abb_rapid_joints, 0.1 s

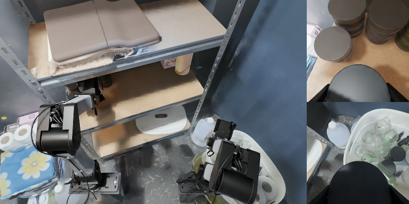R joints -21 71 11 -1 14 20, 194 -348 339, 36 -39 -85, -71 -70 3, 78. L joints 4 96 50 -8 -22 -25, 393 318 426, 53 41 -74, 60 -80 -2, 78. Camera -139 -16 1195, 56 0 -83, 0 -100 0
T_ROB_R: MoveAbsJ [-21.2,70.6,10.7,-0.8,13.6,19.8], vmax, fine, tool0;
T_ROB_R: g_MoveTo 77.9;
T_ROB_L: MoveAbsJ [3.6,95.5,50.2,-8.2,-22.0,-25.5], vmax, fine, tool0;
T_ROB_L: g_MoveTo 78.2;

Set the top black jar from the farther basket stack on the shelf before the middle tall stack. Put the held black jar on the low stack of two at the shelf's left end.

T_ROB_R: MoveAbsJ [-20.7,68.5,11.7,-1.2,14.3,20.6], vmax, fine, tool0;
T_ROB_R: g_MoveTo 65.8;
T_ROB_L: MoveAbsJ [5.1,96.3,52.0,-7.7,-24.0,-26.6], vmax, fine, tool0;
T_ROB_L: g_MoveTo 66.4;
